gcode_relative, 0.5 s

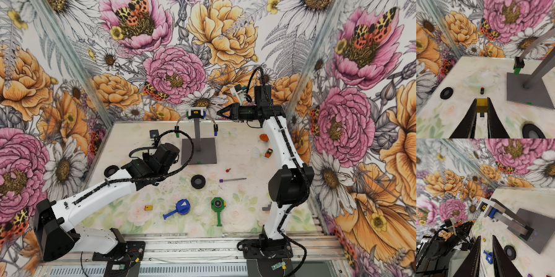R 436 -120 362, 30 90 -30, 52 -42 -74, 20. L 328 154 266, 87 29 -40, 26 -96 -14, 17. Camera -140 -58 887, 64 -1 -77, -1 -100 0

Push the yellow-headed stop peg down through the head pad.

T1 G91 G1 X0.0 Y0.0 Z0.0 A0.0 B0.0 C0.0 S20.3
T2 G91 G1 X45.0 Y-86.0 Z60.2 A1.0 B-12.0 C-9.9 S0.0
